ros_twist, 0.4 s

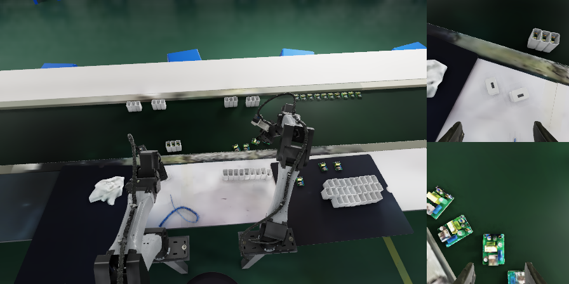R 503 -269 48, 37 47 -80, 83 -55 6, 48. L 269 232 178, 62 22 -75, 33 -94 -1, 66. Camera -157 8 984, 56 -3 -83, -7 -100 -1

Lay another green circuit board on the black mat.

right_twist: {linear: {x: 0.001, y: -0.002, z: 0.003}, angular: {x: -0.01, y: -0.01, z: -0.01}}
right_gripper: {position: 0.049}
left_twist: {linear: {x: 0.000, y: 0.000, z: 0.000}, angular: {x: 0.00, y: 0.00, z: 0.00}}
left_gripper: {position: 0.067}
